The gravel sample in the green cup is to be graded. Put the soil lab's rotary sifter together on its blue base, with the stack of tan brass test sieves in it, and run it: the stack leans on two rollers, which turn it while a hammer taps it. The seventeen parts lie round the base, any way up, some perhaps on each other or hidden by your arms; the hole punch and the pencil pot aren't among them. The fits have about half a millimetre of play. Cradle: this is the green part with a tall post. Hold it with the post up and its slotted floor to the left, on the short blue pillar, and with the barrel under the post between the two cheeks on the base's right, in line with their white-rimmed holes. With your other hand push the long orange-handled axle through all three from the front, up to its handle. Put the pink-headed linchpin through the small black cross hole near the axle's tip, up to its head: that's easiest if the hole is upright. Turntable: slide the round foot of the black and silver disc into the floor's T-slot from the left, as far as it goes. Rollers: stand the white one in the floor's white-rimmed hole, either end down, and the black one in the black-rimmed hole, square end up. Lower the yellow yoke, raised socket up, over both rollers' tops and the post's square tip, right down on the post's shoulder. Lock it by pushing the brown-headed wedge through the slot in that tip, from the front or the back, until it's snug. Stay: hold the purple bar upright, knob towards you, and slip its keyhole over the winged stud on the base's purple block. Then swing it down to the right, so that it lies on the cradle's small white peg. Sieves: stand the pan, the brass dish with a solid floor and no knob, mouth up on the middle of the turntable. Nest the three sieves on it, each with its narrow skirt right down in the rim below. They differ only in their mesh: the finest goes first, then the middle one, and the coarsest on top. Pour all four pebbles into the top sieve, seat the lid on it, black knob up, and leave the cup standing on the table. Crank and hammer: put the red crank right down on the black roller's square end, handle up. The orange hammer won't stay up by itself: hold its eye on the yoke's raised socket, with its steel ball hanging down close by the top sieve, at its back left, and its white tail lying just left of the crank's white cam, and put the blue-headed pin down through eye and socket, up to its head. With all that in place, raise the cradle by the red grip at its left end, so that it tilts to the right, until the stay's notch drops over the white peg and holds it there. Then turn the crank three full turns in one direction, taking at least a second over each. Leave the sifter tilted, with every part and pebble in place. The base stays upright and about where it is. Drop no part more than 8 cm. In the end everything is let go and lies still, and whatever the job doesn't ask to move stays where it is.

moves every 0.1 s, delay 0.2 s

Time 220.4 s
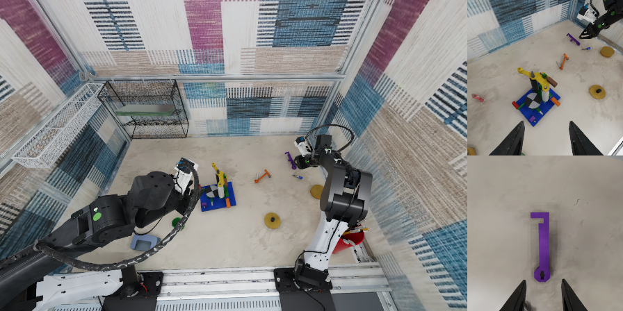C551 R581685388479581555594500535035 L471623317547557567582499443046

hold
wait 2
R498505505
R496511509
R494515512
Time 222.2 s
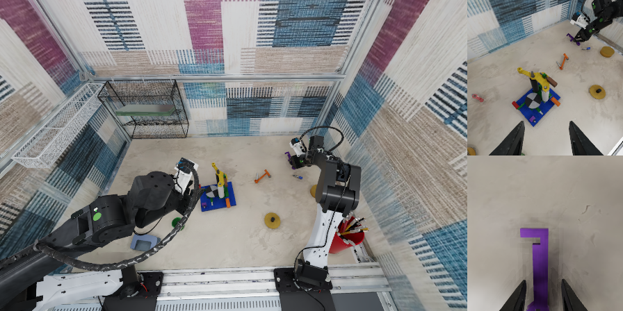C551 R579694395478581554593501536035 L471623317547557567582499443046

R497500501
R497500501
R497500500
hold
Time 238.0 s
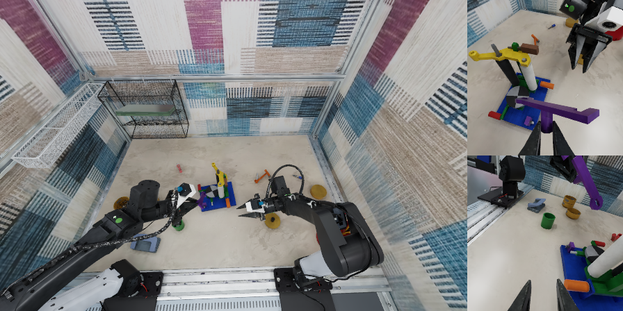C551 R503672317403522487482480596025 L466653316574553542549500413011

R512505530484504504500 L498497505492484492490
R512505533483504504500 L498498505492484492490
R509502522486503504500 L498496505495487494490
R506500508490501503500 L498496505494485493490
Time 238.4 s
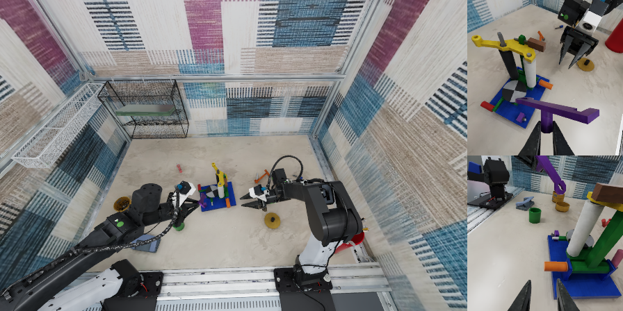C551 R507676331402519490488492599025 L466655316571553545560487421011

R503497495492500503500 L498497505492482492490
R501497494494500503500 L499499504489479490490
R501498497495500502500 L498500505487477489490
R501498497496500502500 L498501506487476489490
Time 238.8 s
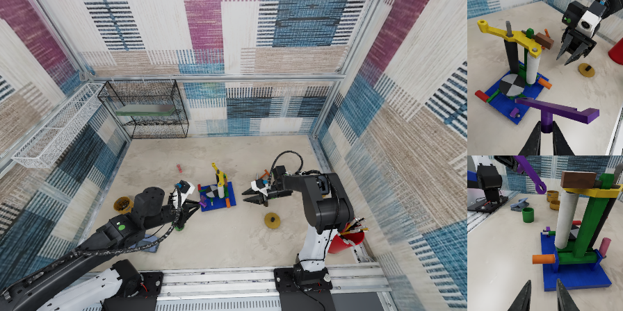C551 R508676333402518490489497599025 L467656315569554548568476431011

R501498497496500502500 L497501506487475488490
R501499498496501502500 L498503506487475488490
L497504507486475488490
L497506507486475489490
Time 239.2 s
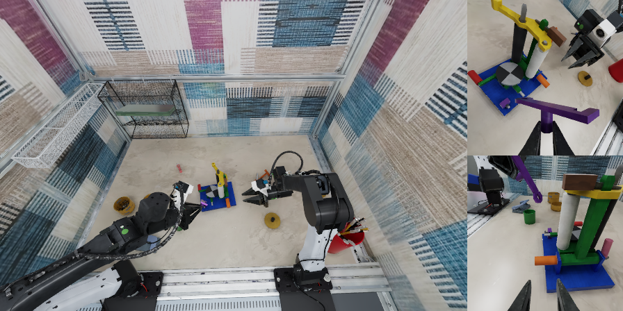C551 R508676332402516489489499599025 L468658314565556552575461447011

L497508507486475489490
L498510506486475489490
L498512506486475489490
L498513506486475489490
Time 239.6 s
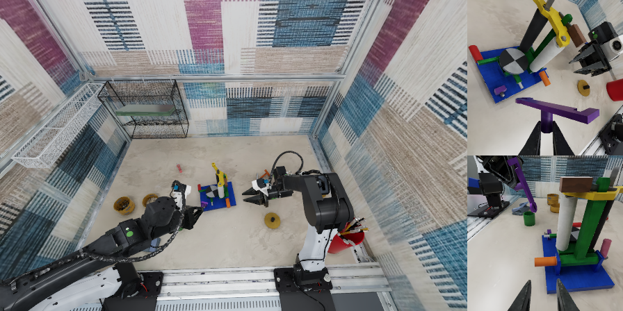C551 R508675333402515490490501599025 L469661313560559555579447471011

L498515506486475489490
L498517506486476489490
L499519505487477489490
L499521506488479491490
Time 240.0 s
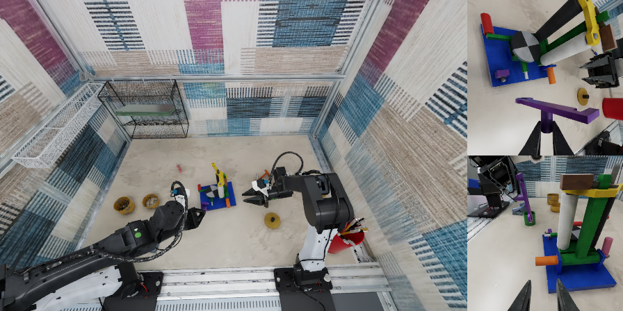C551 R508676332402515490490501599025 L470668313553564556576436501011

L499519507490481492490
L498513508493485494490
L496507511497488495490
L494503514499491497490
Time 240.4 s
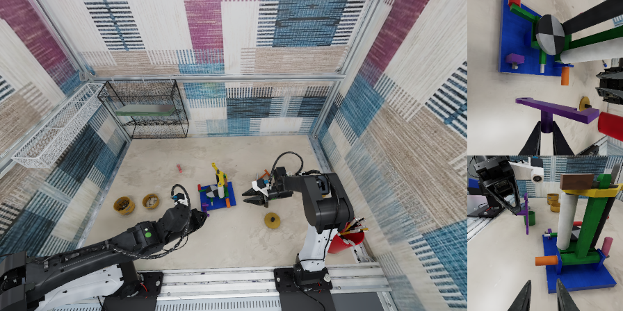C551 R508676332402515490490501599025 L471676313549568554570432523011

L493503515500493499490
L492503515501495500490
L494503513501496500490
L495503512501497500490
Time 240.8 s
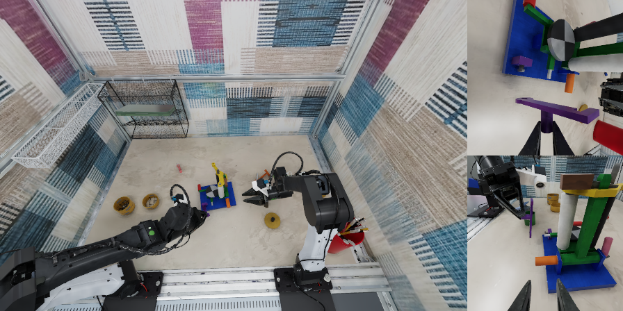C551 R508676332402515490490501599025 L470677316547568556567431529011

L495504511
L495503509500498500490
L496501507
L497500505
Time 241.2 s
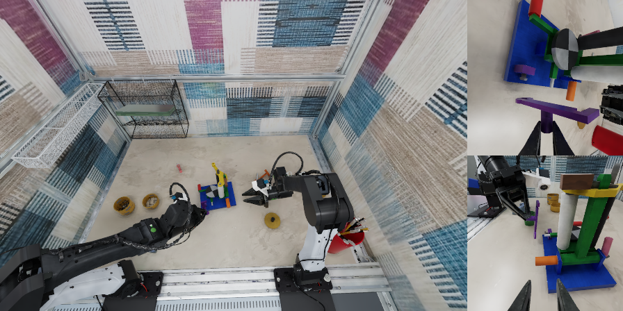C551 R508676332402515490490501599025 L469678318546568556565431531011

L497500504
L497500504
L497500504
L497500503
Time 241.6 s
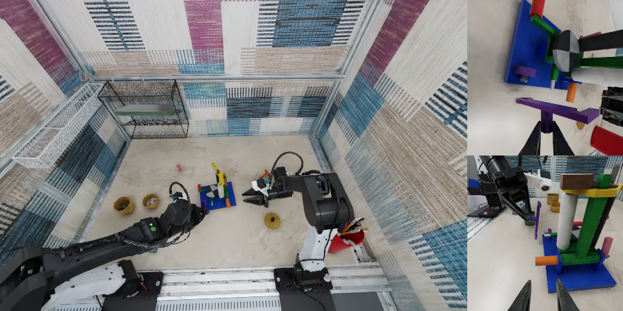C551 R508676332402515490490501599025 L469678318547568556564430531011

L497500503
L498499502
L498499502
hold
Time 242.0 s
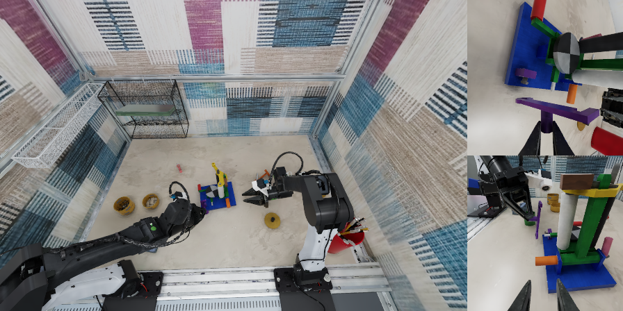C551 R508676332402515490490501599025 L468679319546568556565430531011

hold
L498500504502499501490
L497500506
L497501508502500502490
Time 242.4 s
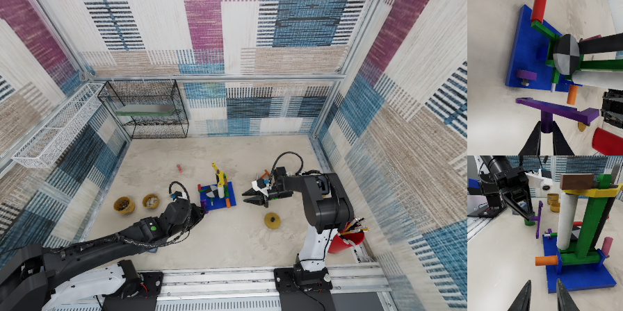C551 R508676332402515490490501599025 L468678319546568557565431531011

L497502509502500502490
L499501506
L501498503
L502497502
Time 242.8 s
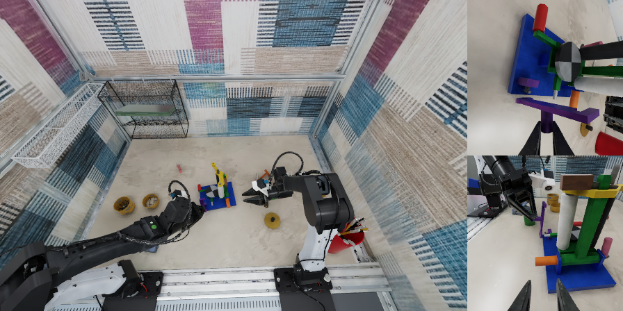C551 R508676332402515490490501599025 L467679321544568558566432530011

L502497501
L502497501
L502497501
L502498501
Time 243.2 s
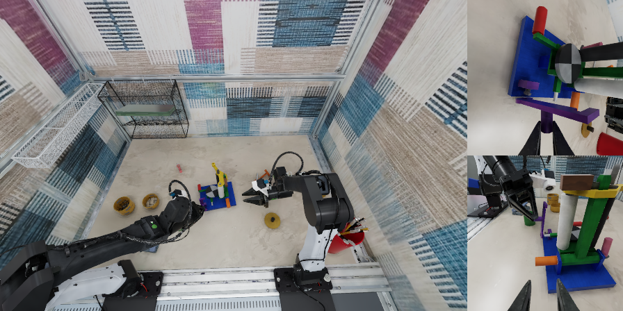C551 R508676332402515490490501599025 L467679322544568559567432530011

L501498501
L501498501
L501498500
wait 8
L501498502
L501498503501501499490
L501499503
hold
hold
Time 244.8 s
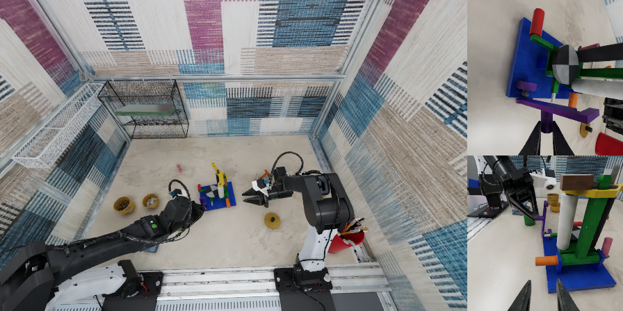C551 R508676332402515490490501599025 L467679323544568559566431529011

hold
hold
hold
L500502500
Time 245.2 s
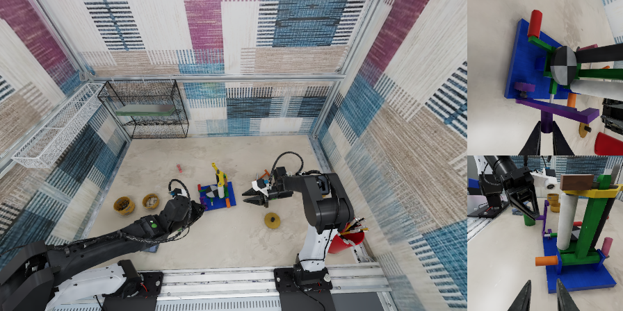C551 R508676332402515490490501599025 L467678323545567559566431528011

L500503499
L500503499
L499502499
L499502499
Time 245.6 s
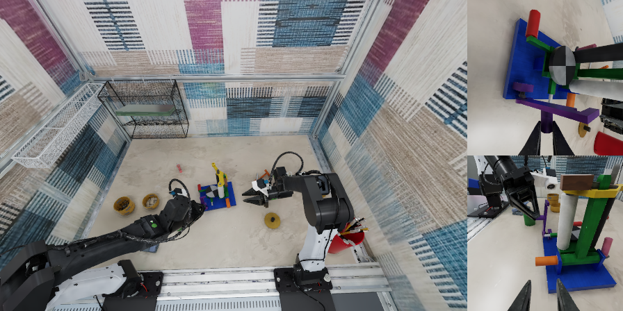C551 R508676332402515490490501599025 L467678323545567559566430528011

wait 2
L499502500
L498502501
L497503503
L497503504500500501490
L497503503
L498502503
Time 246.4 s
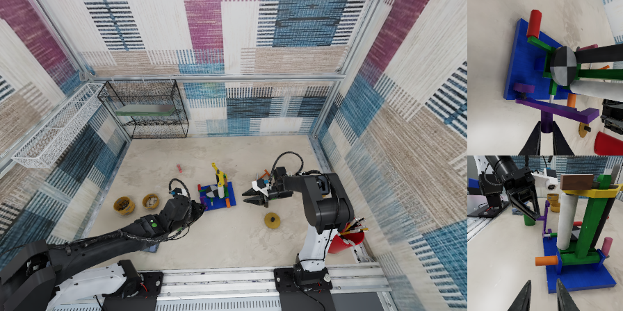C551 R508676332402515490490501599025 L467679323546567558566431528011

L497500503
L497500503
L497500503
L497500503
L498500503
L498500503
L498500503
L498500503
L498500503
L498500503
L498500502
L497500502
L497500502
L496500502501498501490
L496500502
L496500502
L496500502
L496500502
L496500502
L496500502
L496500502
L496500502
L496500502
L496500502
L496500502
L496500502
L496500502
L496500502
L495500502
L495500502501497502490
L495499502501497502490
L494499502501497502490
L494499502501497502490
L494499502501497502490
L494499502501497502490
L494499502501497502490
L495499502501497502490
L495499502501497501490
L496499502
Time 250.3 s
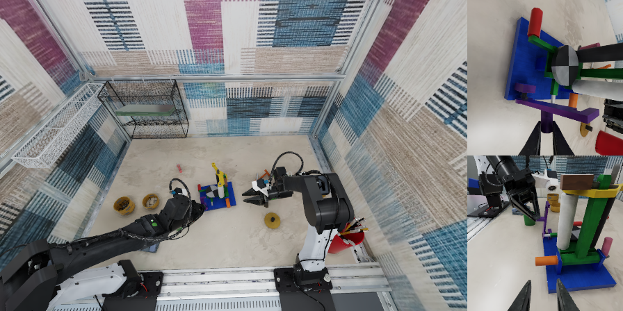C551 R508676332402515490490501599025 L467679323545568558567431528011

L497500500
L498500500
L498500500
L498500500
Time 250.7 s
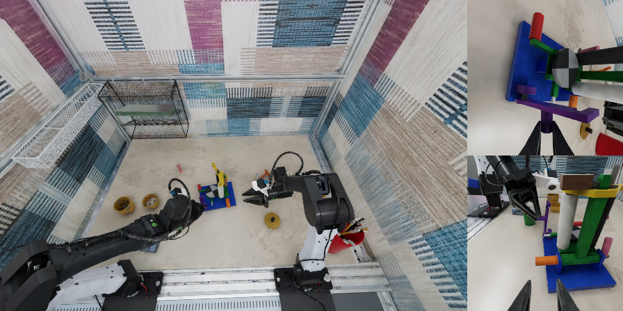C551 R508676332402515490490501599025 L466679324544567559567431529011

L498501500
L498501500
hold
hold
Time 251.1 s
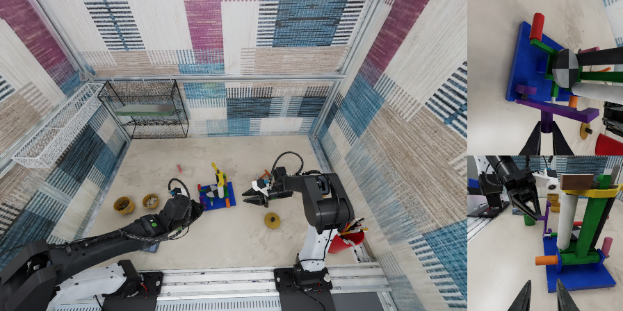C551 R508676332402515490490501599025 L466679324544567560566431529011

hold
hold
hold
hold
L500501500
L499501500
L499501501499501501490
L499501501
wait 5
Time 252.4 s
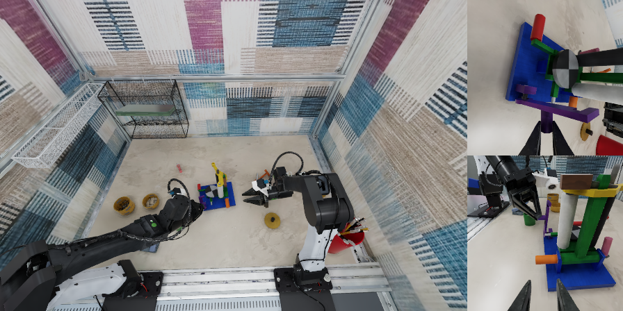C551 R508676332402515490490501599025 L466679324543567560567431529011

hold
hold
hold
hold
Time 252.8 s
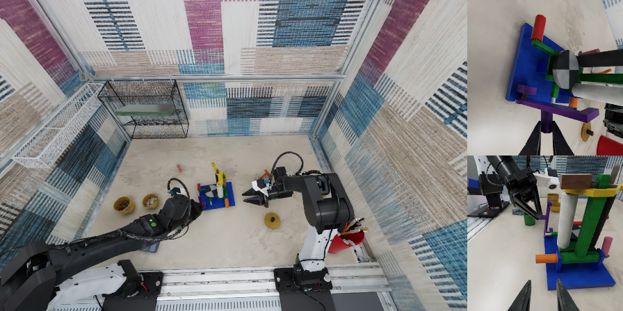C551 R508676332402515490490501599025 L465679324543567560567431529011

L502501499
L502501499
L501501499
hold
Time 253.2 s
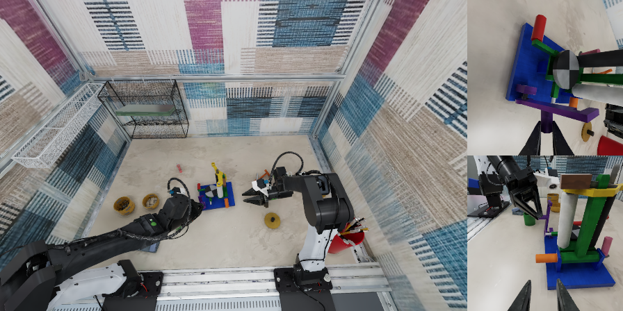C551 R508676332402515490490501599025 L465679324543568560567432529011

L500501499
L500502500500501500490
hold
L499502500
hold
L499502500
L499502500
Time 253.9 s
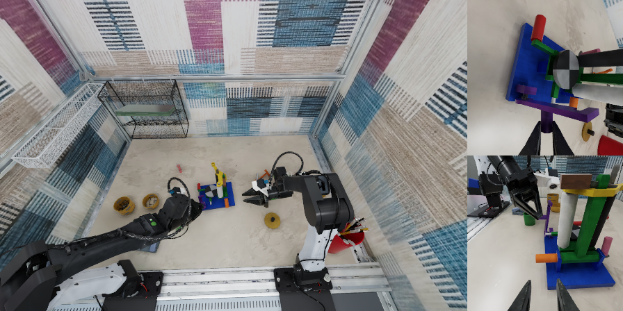C551 R508676332402515490490501599025 L465679325543568560568432529011

L499502500
hold
hold
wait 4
L500502498
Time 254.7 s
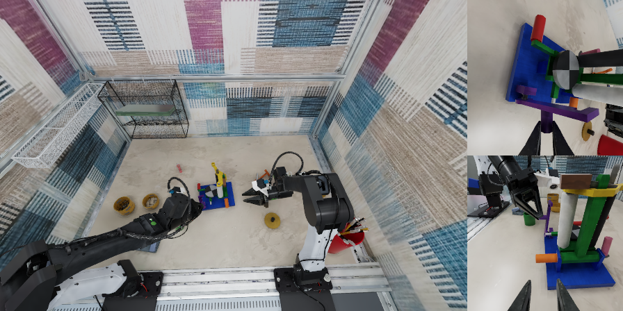C551 R508676332402515490490501599025 L465679325543568559567432528011

L500502498
L500502498
L500501499499502500490
L501500501499503499490
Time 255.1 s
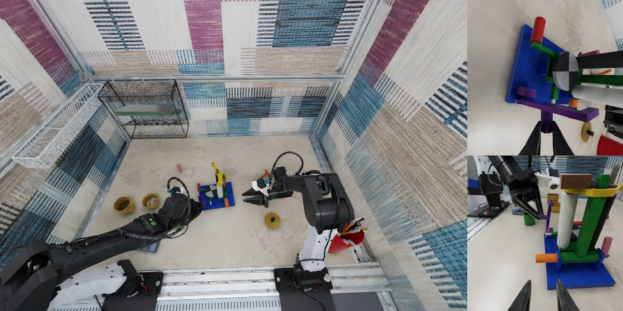C551 R508676332402515490490501599025 L465679325543567560567431528011

L501499503500503498490
L501498505500503498490
L502498503502504499490
L502498503503504499490
L502498502505505499490
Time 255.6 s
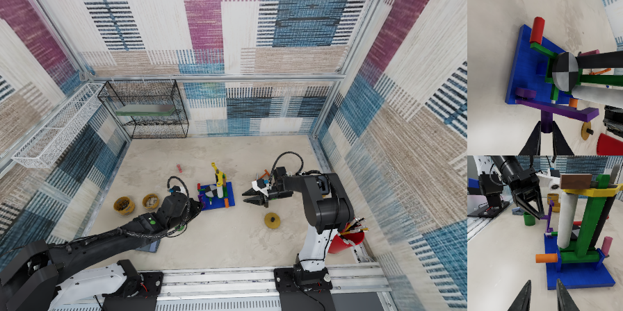C551 R508676332402515490490501599025 L465679326545567558567431527011

L501498502505505499490
L501498502505505499490
L502498502505505499490
L501499501505505499490
